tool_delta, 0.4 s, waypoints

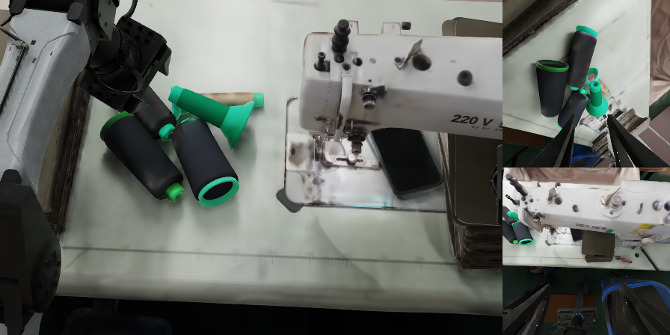R 272 531 273, 1 86 50, 100 -1 0, 95. L -129 710 505, 26 93 27, 53 -37 76, 46. Camera 849, 0 88 48, 100 0 0

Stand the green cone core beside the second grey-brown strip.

L499523545500496482499
